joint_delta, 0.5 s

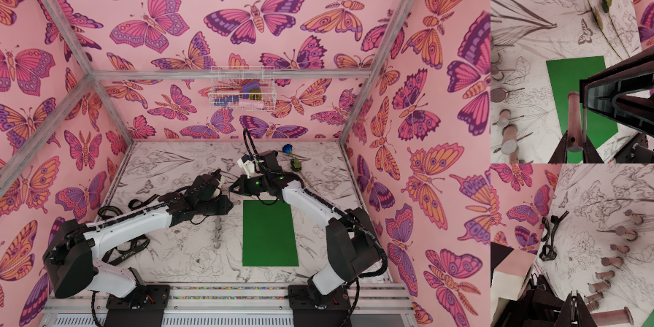R joints 29 90 65 -18 -40 32, 313 -8 195, 17 83 -53, 34 -56 -76, 5. L joints -47 84 58 -21 5 -43, 267 -1 158, 39 -56 -73, -21 -82 52, 13. Camera -126 -62 882, 63 1 -78, 0 -100 -1

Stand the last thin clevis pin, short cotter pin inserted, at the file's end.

R507505474524513498495 L500500500500500500487
